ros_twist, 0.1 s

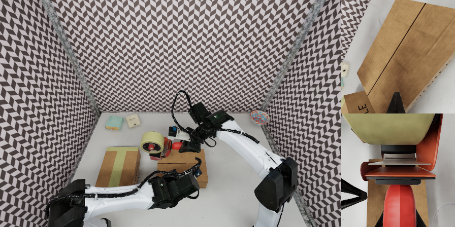R 310 -1 224, 1 57 -82, 100 -3 -1, 27. L 225 12 139, 73 -16 -67, -63 -53 -57, 0. Camera -91 28 856, 70 3 -72, 2 -100 -1

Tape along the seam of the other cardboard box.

right_twist: {linear: {x: -0.005, y: 0.007, z: 0.002}, angular: {x: 0.02, y: 0.01, z: 0.02}}
right_gripper: {position: 0.000}
left_twist: {linear: {x: 0.000, y: 0.000, z: 0.000}, angular: {x: 0.00, y: 0.00, z: 0.00}}
left_gripper: {position: 0.001}
